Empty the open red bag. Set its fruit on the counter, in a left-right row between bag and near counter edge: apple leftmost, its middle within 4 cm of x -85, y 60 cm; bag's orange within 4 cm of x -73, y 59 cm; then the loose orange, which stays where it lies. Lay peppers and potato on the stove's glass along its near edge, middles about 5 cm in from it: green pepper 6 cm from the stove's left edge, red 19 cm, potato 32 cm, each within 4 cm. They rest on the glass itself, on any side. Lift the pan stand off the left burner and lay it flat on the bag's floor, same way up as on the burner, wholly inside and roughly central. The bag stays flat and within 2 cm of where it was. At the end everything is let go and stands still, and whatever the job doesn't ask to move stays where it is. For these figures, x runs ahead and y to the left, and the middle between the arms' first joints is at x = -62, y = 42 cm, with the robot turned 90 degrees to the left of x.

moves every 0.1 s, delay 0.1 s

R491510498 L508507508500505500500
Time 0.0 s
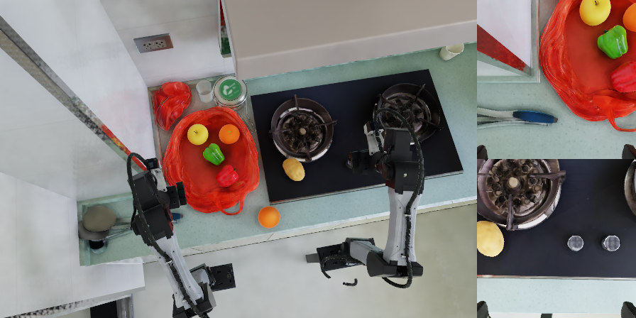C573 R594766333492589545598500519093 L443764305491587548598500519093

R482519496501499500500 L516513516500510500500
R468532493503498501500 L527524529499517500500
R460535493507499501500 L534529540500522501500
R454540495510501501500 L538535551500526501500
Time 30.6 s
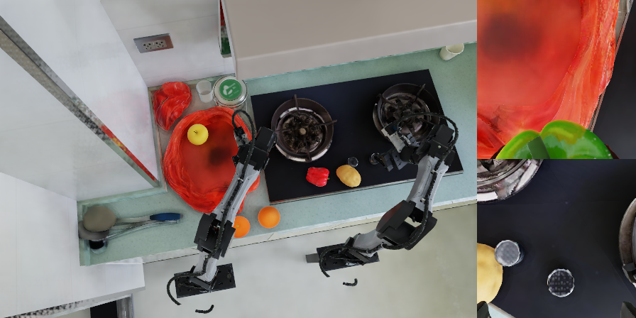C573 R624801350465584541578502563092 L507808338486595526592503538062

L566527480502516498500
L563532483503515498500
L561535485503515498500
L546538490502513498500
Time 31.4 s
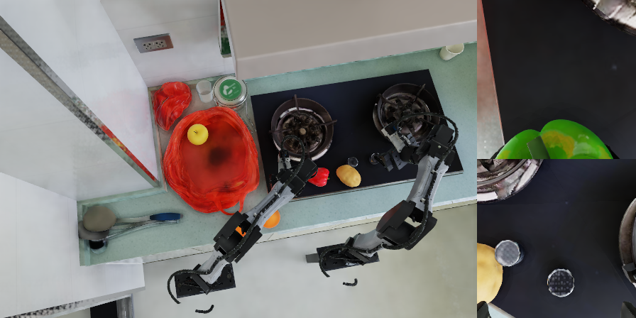C573 R624801350465584541578502563092 L537828326493596529600504508062

L508512507503501497500
L507508506502501497500
L505506504
L504505503501501499529
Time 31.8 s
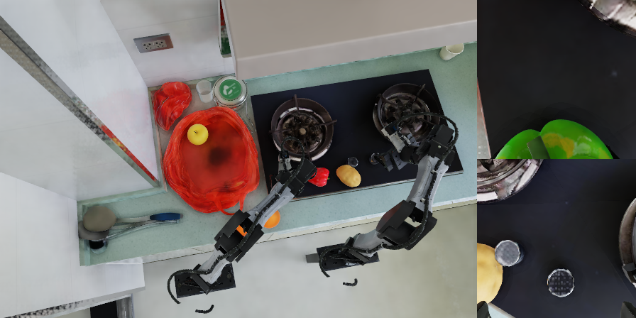C573 R624801350465584541578502563092 L538831327495595531600502508062

L504505502500501499529
L503504502500501499517
L503504502
L503504501
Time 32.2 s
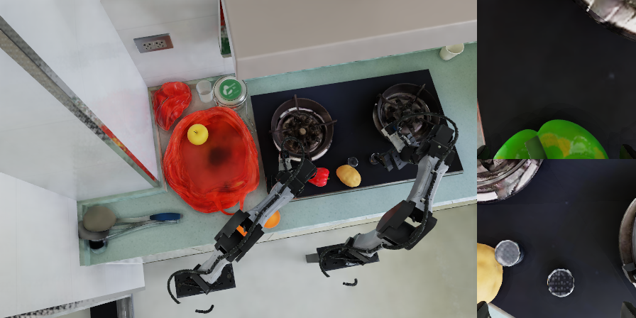C573 R624801350465584541578502563092 L538832327496595531600502508090

L502503500
L501502500
hold
L500489498
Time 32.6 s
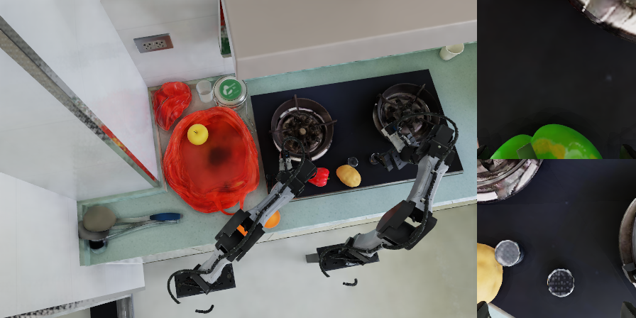C573 R624801350465584541578502563092 L539833327497595531600501507090

L500477496
L500455492
L501434491
L479430502502496499500
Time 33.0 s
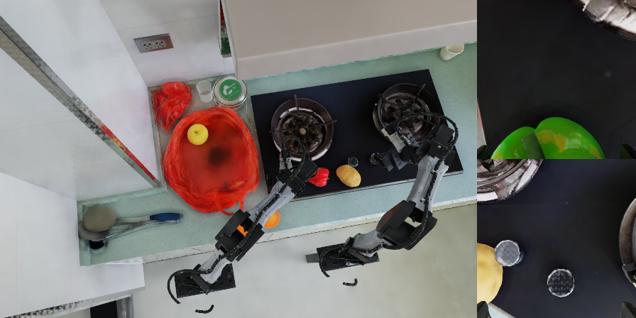C573 R624801350465584541578502563092 L539829327496595530600502507090

L455433511504494499500
R487501501501501500495 L431451522504490500500
R474503501501503500495 L417468533504488501500
R453505500502508501492 L414484536504489503500
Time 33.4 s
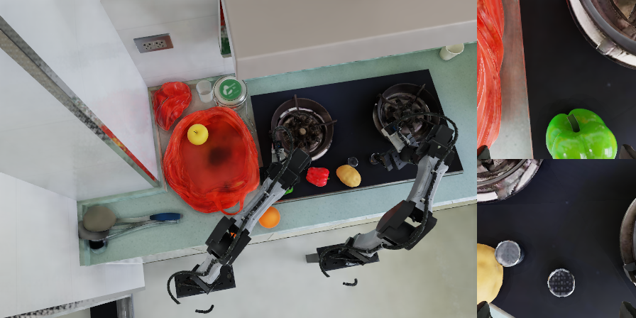C573 R622802349465584541578503562089 L528813332495594533599500514090

R441500502505513500492 L419490536504491503500
R434497505508519499492 L425489538506492501500
R433497510509523499492 L428484542509492500500
R433499514510527500492 L428484543510492500500
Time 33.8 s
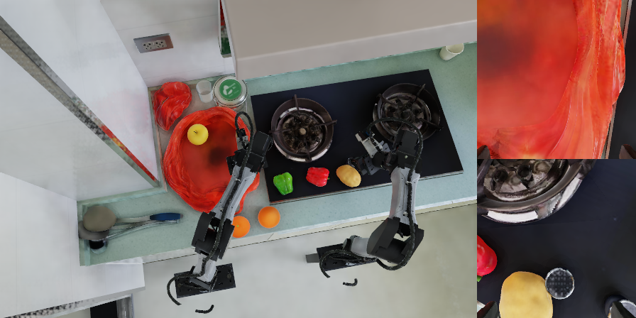C573 R599806345466584541581505558078 L499815343487594530596504528090

R435499517510530500492 L429485543510493500500
R442498518511531501492 L434487542509493500500
R448495519512531502492 L438489543509494500500
R462493519512529502493 L451492539508495500500
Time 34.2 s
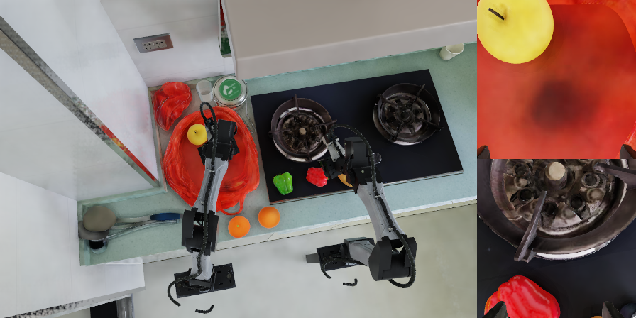C573 R570810344475584549590501544064 L472814355482592535592503540090

R470492518512527502500 L460492532506497500500
R488493517510521502500 L478491521505499500500
R500494515508516501500 L491489514505500500500
R506492514507511501500 L498489508504501500500
